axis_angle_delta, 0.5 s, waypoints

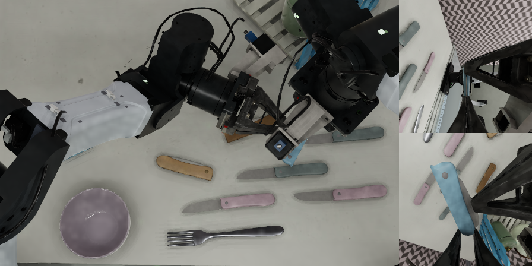R 268 -163 167, 11 6 -99, 68 72 12, 20. L 245 -116 158, -40 -91 -11, -11 -8 99, 1. Camera -2 -3 853, 32 1 -95, 1 -100 -1

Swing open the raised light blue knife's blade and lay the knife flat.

right position: 0.2 -3.2 -0.6; rotation: 0.12 0.04 -0.99 24.7; gripper: 0.0
left position: 2.1 0.7 -0.2; rotation: -0.11 0.00 0.99 20.4; gripper: 0.0
